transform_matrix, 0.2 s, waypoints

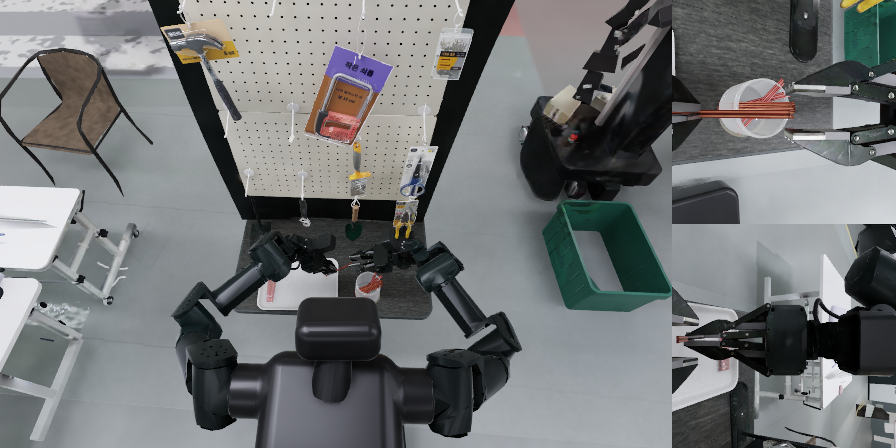R 462 -50 255, 3 92 -38, 100 -2 1, 24. L 462 27 196, -1 -62 -79, -100 2 0, 3. Camera -160 -28 1394, 56 3 -83, 3 -100 -2
right matrix: -0.003 1.000 0.028 0.462 0.382 -0.025 0.924 -0.050 0.924 0.014 -0.381 0.255; gripper: 0.024
left matrix: -0.020 -1.000 -0.011 0.462 -0.786 0.022 -0.618 0.027 0.618 -0.004 -0.786 0.196; gripper: 0.003

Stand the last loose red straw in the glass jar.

right matrix: 0.002 1.000 0.025 0.461 0.381 -0.024 0.924 -0.040 0.925 0.008 -0.381 0.242; gripper: 0.021
left matrix: -0.019 -1.000 -0.010 0.462 -0.786 0.021 -0.618 0.027 0.618 -0.004 -0.786 0.197; gripper: 0.000
